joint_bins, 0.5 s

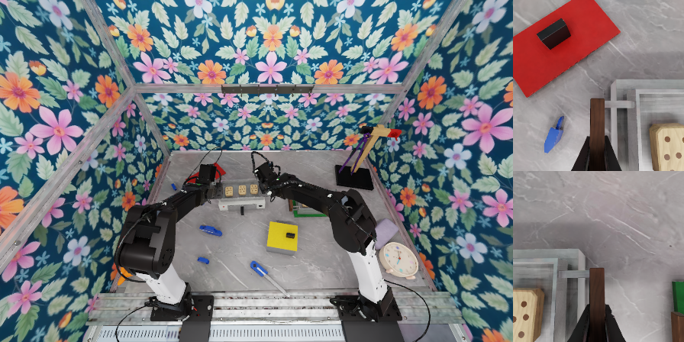R joints 41 127 100 -33 21 33, 445 5 78, 57 3 -82, 5 -100 0, 12. L joints -9 100 61 -16 -6 -10, 431 257 79, 57 3 -82, 5 -100 0, 12. Camera -44 63 804, 63 0 -77, 0 -100 0

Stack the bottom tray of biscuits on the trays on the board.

126 121 143 106 127 127 22 126 117 143 102 127 126 21
